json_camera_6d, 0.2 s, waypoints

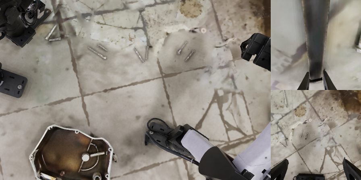R 316 -95 645, -4 -32 95, 92 35 16, 92. L -367 -168 826, -19 12 97, 79 61 7, 22. Camera 874, 18 -10 -98
{"right": {"position": [0.316, -0.095, 0.645], "rotation": [0.379, -0.882, -0.282, 0.925, 0.347, 0.156], "gripper": 0.092}, "left": {"position": [-0.367, -0.168, 0.826], "rotation": [0.589, -0.780, 0.212, 0.787, 0.613, 0.072], "gripper": 0.022}}

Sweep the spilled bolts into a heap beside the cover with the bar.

{"right": {"position": [0.316, -0.095, 0.644], "rotation": [0.379, -0.881, -0.282, 0.925, 0.347, 0.156], "gripper": 0.092}, "left": {"position": [-0.368, -0.172, 0.826], "rotation": [0.601, -0.774, 0.202, 0.778, 0.624, 0.074], "gripper": 0.000}}
